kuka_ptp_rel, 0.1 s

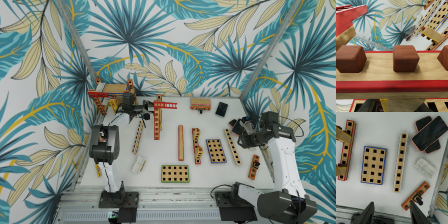R joints -17 66 71 -75 -8 -27, 234 -349 212, 34 5 -94, 20 -98 2, 53. L joints -4 111 77 9 76 89, 444 110 226, 15 -98 -11, -46 3 -89, 43. Camera -114 65 896, 62 -2 -78, -1 -100 2

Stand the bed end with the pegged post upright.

R: PTP_REL {A1 -0.09, A2 -0.03, A3 0.00, A4 -0.01, A5 -0.19, A6 -0.17}
R: GRIP(52.8)
L: PTP_REL {A1 0.54, A2 -0.81, A3 -1.64, A4 3.55, A5 0.16, A6 1.17}
L: GRIP(0.0)
